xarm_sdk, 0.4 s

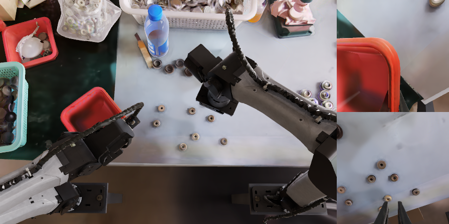R 251 -105 110, 8 -5 -100, -43 -90 1, 16. L 168 199 76, 45 5 -89, -71 -59 -39, 9. Camera -1 8 864, 29 2 -96, 1 -100 -2
right.set_servo_cartesian([250.5, -105.1, 110.1, 179.6, -5.2, -25.4])
right.set_gripper_position(142)
left.set_servo_cartesian([168.4, 199.4, 75.9, -156.6, -13.6, -55.7])
left.set_gripper_position(81)

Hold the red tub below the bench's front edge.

right.set_servo_cartesian([250.4, -105.1, 110.1, 179.6, -5.3, -25.3])
right.set_gripper_position(129)
left.set_servo_cartesian([168.3, 203.2, 85.6, -156.0, -12.7, -55.5])
left.set_gripper_position(0)
